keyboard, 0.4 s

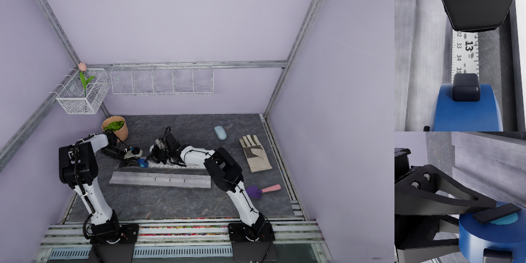R -260 770 447, -88 47 2, 47 88 -1, 0. L -321 822 451, 70 72 -1, -2 0 -100, 28. Camera 877, 0 77 63, 100 0 0

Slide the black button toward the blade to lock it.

R> a22 f13 w4 L> x28
